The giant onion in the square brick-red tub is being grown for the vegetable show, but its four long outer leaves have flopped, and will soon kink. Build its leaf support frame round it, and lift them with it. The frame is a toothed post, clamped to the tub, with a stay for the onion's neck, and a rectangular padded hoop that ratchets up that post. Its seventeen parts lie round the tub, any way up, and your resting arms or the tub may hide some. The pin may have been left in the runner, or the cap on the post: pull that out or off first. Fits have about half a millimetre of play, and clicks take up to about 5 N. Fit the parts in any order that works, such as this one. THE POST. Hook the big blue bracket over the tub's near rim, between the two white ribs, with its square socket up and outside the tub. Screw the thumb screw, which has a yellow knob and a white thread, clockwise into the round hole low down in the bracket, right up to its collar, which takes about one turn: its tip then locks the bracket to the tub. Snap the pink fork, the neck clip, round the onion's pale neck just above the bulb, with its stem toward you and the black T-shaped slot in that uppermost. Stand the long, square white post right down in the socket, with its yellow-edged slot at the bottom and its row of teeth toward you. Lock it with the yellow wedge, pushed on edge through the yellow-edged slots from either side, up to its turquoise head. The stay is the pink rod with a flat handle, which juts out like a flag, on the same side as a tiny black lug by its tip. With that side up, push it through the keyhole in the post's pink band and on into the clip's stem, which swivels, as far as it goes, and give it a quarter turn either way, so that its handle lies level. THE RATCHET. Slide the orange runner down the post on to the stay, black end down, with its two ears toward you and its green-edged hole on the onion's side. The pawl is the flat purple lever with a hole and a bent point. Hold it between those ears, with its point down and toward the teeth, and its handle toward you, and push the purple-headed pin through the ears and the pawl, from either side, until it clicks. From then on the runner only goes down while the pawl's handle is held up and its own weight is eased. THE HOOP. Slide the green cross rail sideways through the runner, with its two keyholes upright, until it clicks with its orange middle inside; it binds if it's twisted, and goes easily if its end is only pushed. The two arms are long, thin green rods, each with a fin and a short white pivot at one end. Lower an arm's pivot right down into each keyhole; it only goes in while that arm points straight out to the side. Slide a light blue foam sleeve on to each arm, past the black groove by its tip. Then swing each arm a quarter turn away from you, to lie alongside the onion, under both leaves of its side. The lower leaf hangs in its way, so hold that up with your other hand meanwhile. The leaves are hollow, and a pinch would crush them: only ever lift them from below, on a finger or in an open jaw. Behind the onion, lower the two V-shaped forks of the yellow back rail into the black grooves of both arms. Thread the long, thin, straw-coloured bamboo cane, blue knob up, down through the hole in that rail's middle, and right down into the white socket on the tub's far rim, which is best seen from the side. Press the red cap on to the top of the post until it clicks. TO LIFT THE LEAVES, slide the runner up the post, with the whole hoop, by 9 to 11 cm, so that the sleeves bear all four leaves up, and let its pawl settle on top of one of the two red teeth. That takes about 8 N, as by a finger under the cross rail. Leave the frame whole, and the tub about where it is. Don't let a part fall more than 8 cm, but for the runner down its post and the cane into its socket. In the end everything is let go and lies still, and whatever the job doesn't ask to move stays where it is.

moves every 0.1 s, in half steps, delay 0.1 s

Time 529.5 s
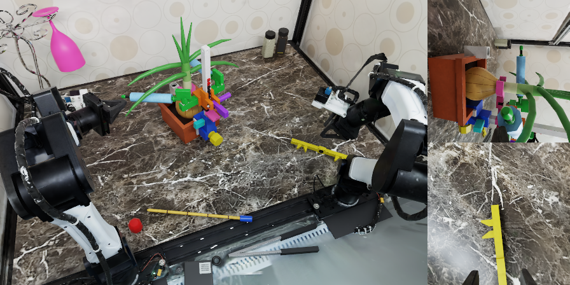C551 R581655389456585529547495588038 L438634397563521575513402516000

R501530485492486504500
R498526482495490502500
R498522480493492502500
R496524480491492501500
R497524478489494502500
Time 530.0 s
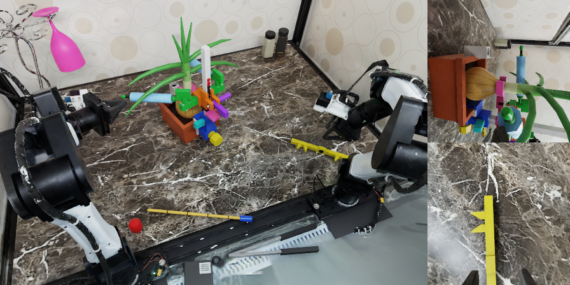C551 R583660391456586525542495591038 L438634397563521575513402516000

R499524478489496502500
R500522477489496502500
R496520475489496502500
R490516473490496503500
R486512472490496505500
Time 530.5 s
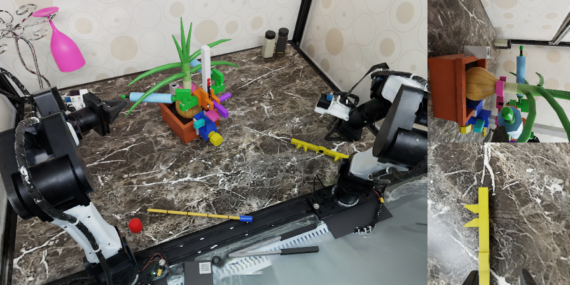C551 R585662392457587524540495591038 L438634397563521575513402516000

R485510471490498505500
R485508471489498507500
R485508469489498507500
R486506472490498505500
R488502479492500506500
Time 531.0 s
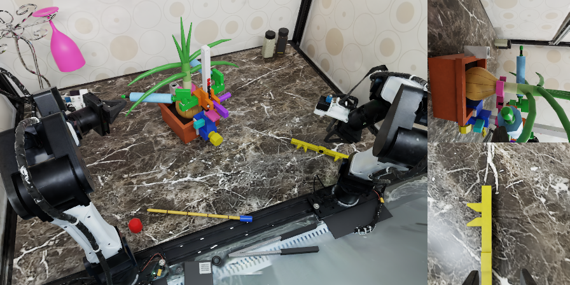C551 R585663390456587521539498592038 L438634397563521575513402516000

R492500487
R496498494
R497498497
hold
hold
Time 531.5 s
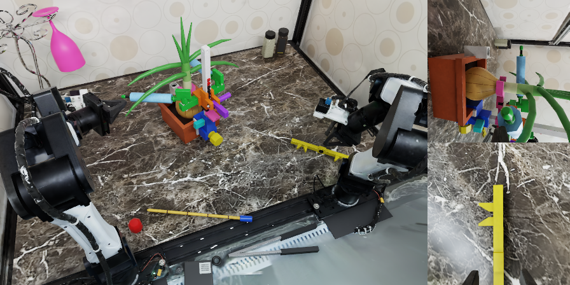C551 R584663388454587519539501592038 L438634397563521575513402516000

hold
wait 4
L507496511
L514492522
L514494539
L506494549
